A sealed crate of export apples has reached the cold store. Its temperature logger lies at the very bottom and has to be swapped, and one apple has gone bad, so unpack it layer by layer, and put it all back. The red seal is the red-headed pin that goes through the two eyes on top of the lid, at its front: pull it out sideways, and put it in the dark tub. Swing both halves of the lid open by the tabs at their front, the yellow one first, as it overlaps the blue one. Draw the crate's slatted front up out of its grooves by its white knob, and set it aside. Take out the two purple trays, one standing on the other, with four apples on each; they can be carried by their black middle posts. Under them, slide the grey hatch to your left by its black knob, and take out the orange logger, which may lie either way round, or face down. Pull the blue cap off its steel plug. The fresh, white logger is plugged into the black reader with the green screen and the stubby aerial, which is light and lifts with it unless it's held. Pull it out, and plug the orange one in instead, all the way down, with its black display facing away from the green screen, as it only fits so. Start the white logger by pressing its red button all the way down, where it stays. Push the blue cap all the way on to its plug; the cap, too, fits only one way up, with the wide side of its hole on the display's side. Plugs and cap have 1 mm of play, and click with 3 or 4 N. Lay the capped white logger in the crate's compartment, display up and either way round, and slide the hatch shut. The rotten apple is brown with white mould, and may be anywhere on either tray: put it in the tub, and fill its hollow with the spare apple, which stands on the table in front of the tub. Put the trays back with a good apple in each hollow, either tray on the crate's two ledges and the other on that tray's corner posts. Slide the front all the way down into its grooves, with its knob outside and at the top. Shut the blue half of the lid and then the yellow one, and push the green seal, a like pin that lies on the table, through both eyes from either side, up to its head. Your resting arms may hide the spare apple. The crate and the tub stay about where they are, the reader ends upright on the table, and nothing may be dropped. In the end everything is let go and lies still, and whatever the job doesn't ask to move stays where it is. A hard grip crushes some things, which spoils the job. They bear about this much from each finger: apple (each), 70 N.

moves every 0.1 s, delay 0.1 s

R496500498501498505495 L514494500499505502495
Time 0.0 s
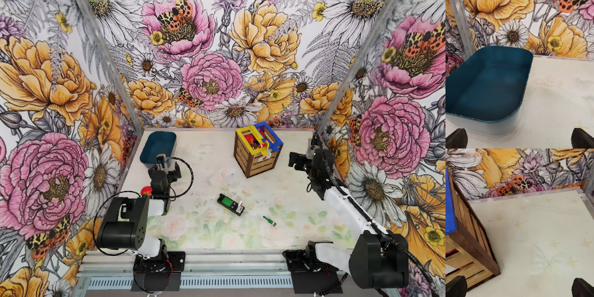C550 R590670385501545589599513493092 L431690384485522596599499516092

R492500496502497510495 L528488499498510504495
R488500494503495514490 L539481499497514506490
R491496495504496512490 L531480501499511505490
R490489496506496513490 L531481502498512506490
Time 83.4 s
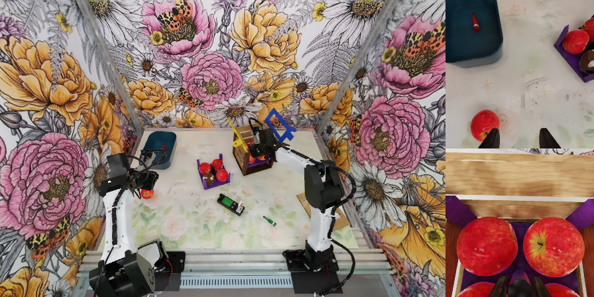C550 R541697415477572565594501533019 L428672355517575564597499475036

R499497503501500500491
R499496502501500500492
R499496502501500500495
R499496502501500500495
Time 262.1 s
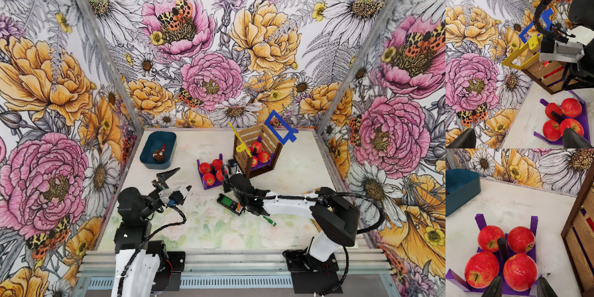C550 R501684371465539585593502537032 L467647338568505573546575452077

R480531504485503491500
R487532505488502492500
R491532507490501493500
R490529510492501494500
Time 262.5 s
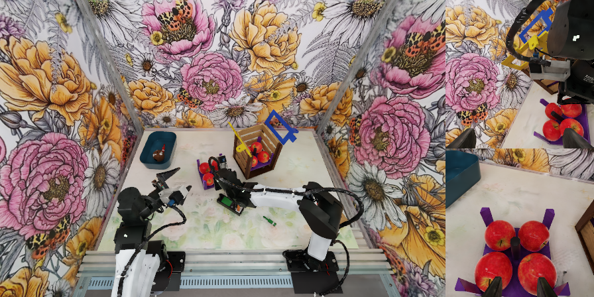C550 R495688373468548582594502535032 L467647338568505573546575452077

R491525510494501495500
R493521509495501496500
R495518510496501497500
R495517510496501497500
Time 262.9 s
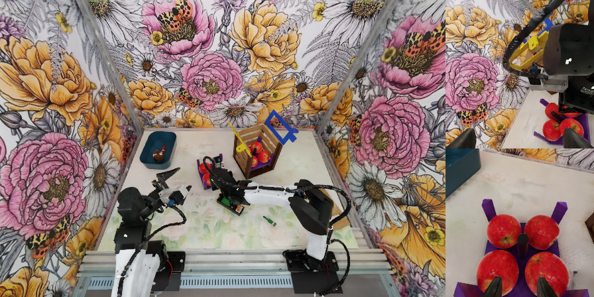C550 R491693374469553579593501536032 L467647338568505573546575452077

R495517510497501497500
R495517510497501497500
R496517509497501497500
R498516508497501497500
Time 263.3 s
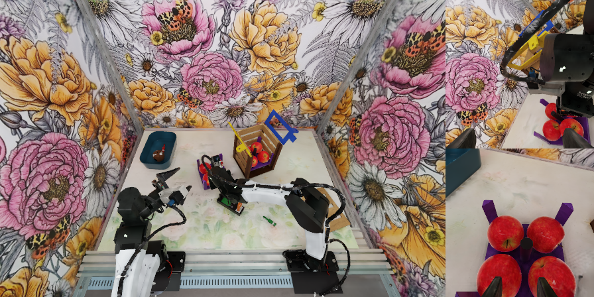C550 R490694376469554578593502536032 L467647338568505573546575452077

R500514506497502497500
R500513505498502497500
R500512505498501497500
R500513505498501497500
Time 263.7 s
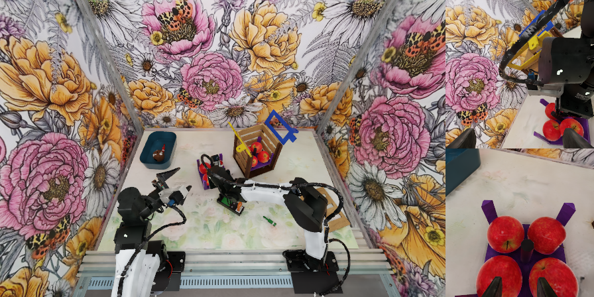C550 R489694377469554578593502536032 L467647338568505573546575452077

R502512504498501497500
R502508502
R501502501
R499498500
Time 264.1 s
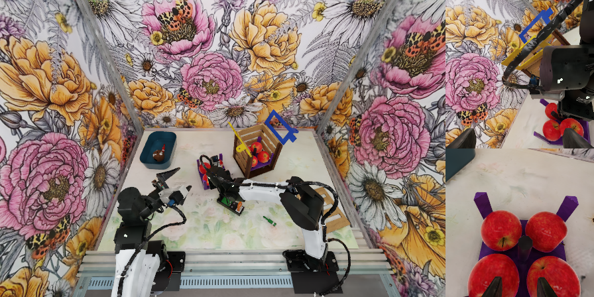C550 R490698377472557577594500535032 L467647338568505573546575452077

R499498500
hold
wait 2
R499504508500501500500
R499508517
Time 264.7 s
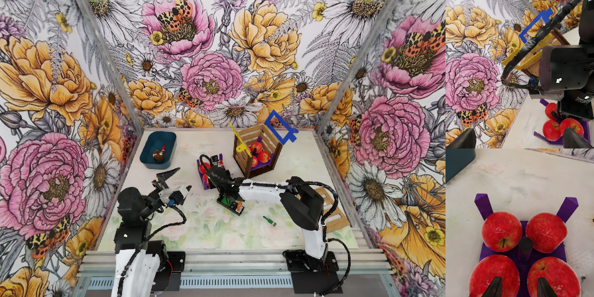C550 R490698378471557577594500535032 L467647338568505573546575452077

R497512524500502500500
R496515525
R493515524
R490513522
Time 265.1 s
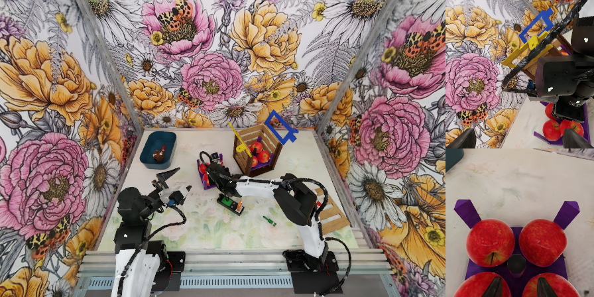C550 R490702385475558577595500531032 L467647338568505573546575452077

R491506515
R495504508
R498503502501498499495
R498502501501498499495
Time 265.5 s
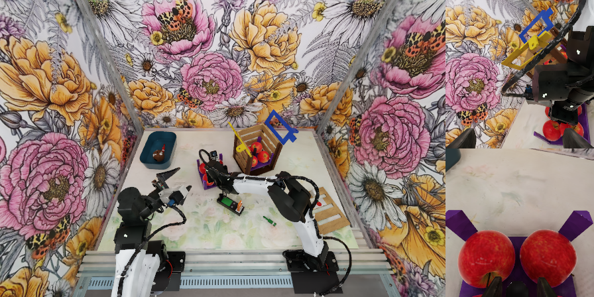C550 R488704389474557578595501531030 L467647338568505573546575452077

R498502501501498499490
R498502501501498500490
R498501501501499500490
R499501501501499500491
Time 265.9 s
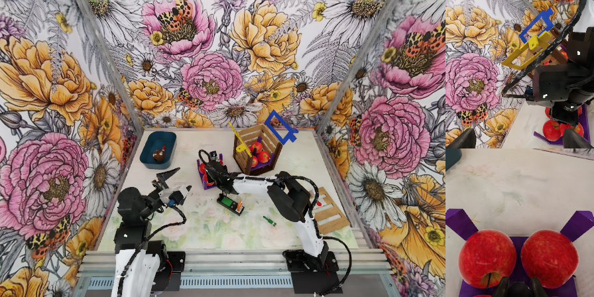C550 R487704389473557578595500532017 L467647338568505573546575452077

R500500500500500500492
R500501500500500500492
R500501500500500500495
R500501500500500500505
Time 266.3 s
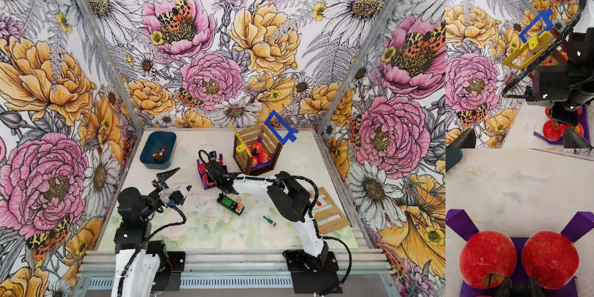C550 R487704389473557578595500532016 L467647338568505573546575452077

R500490500
R500481500
R500471500
R501461500
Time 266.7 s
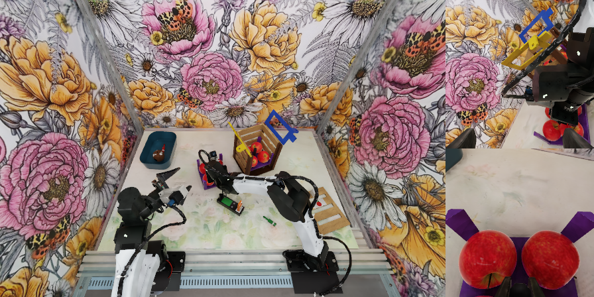C550 R487704389473558577594500533016 L467647338568505573546575452077

R501462500
R501464500
R500465500503500503500
R500464500504501503500
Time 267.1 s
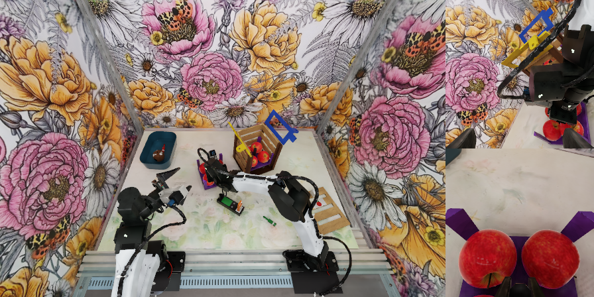C550 R487704389474560576594499533016 L467647338568505573546575452077

R500464501504501503500
R500464501504501503500
R500465501504501503500
R499466502505501504500
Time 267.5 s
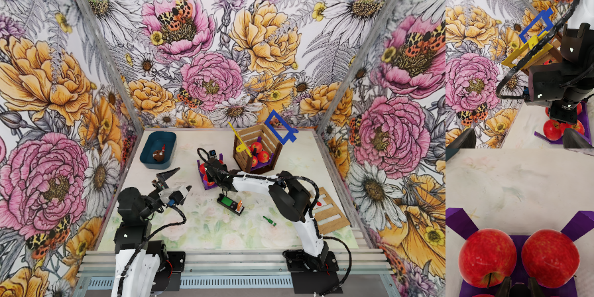C550 R488704388475562575594497534016 L467647338568505573546575452077

R496467504506501506500
R493469507507501507500
R492472508507501508500
R493476508506501507500
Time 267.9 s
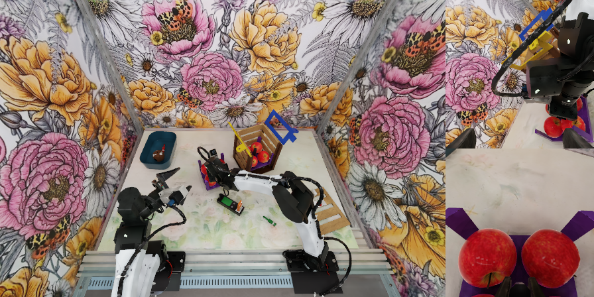C550 R489700387476563574594496534016 L467647338568505573546575452077

R494482507506501506500
R494488506505501505500
R496494504503501503500
R498498502
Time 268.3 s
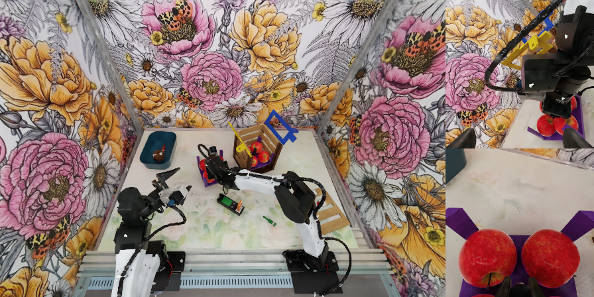C550 R488696389473558577594499533016 L467647338568505573546575452077

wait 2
R500502500
hold
R504487483497499502500
R509472466494497504500
R514459451491496505500
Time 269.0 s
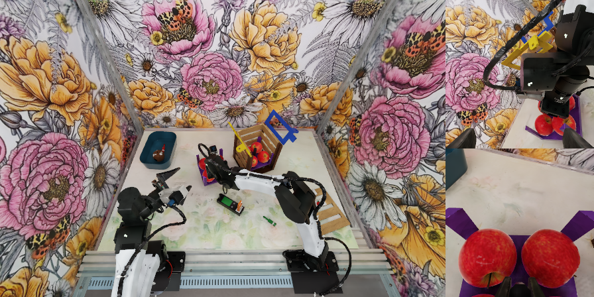C550 R488692388473557577595500533016 L467647338568505573546575452077

R516454440488495505500
R515461436486494504500
R517476435483493501500
R520491435480493498500
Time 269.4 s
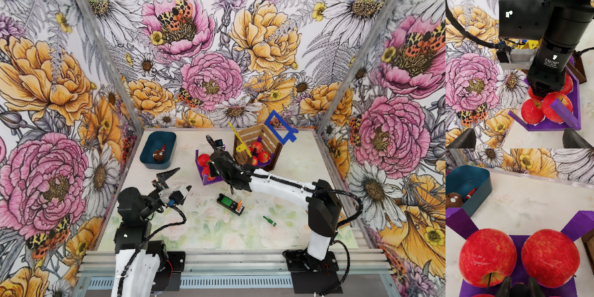C550 R491665372462554575592514537016 L467647338568505573546575452077

R521497436479493496500
R521495437479493496500
R520487437480494497500
R523480442483494498500
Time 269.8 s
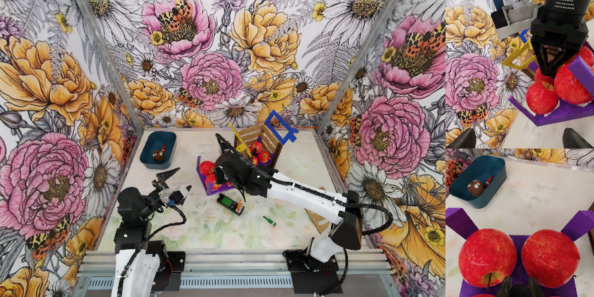C550 R496658357457562566590519540016 L467647338568505573546575452077

R527479446486495498500
R534487455489495495500
R537497463492496491500
R531508472493497489500
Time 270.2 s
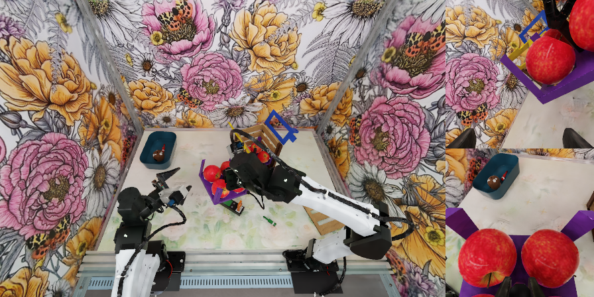C550 R505642341450562561586526544016 L467647338568505573546575452077

R533514478495497487500
R536514482498497486500
R536514486500497486500
R541516490503497484500
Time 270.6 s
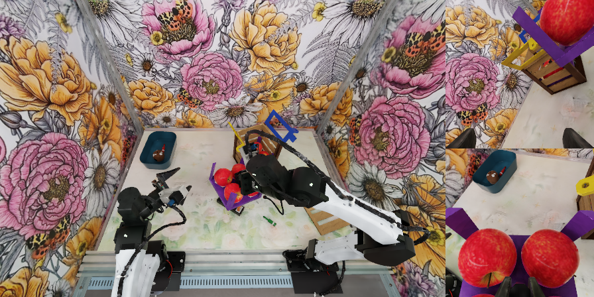C550 R514638336451563560586524545016 L467647338568505573546575452077

R543523493504497481500
R544530496505498479500
R545532500505498478500
R546530505505499478500
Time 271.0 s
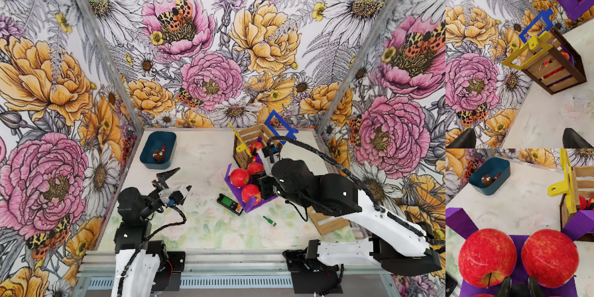C550 R528634333452559565586515549016 L467647338568505573546575452077

R543528507505499479500
R539528513504499480500
R535530519503499481500
R526531520500498483500
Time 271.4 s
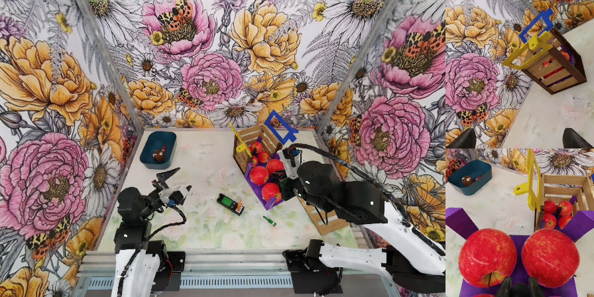C550 R545633336460555574589502546016 L467647338568505573546575452077

R515531526497496487500
R506528531495494492500
R501527535494494495500
R496526539493494498500
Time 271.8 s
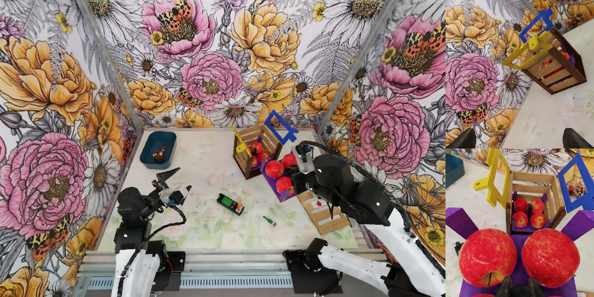C550 R560635345473555579592492537016 L467647338568505573546575452077

R491527543492493500500
R490528548491493503500
R488526537492492502500
R484522538493492503500
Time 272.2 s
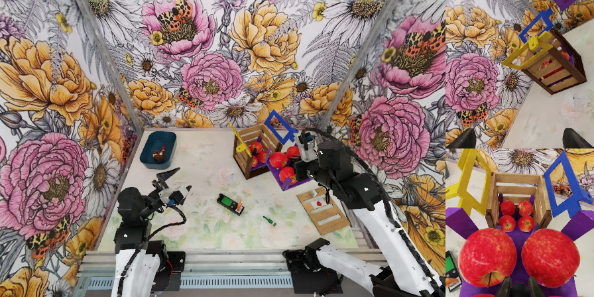C550 R564638356476557578594494534016 L467647338568505573546575452077

R482518541494492504500
R480516547493493505500
R477511551495494504500
R473505551497494504500
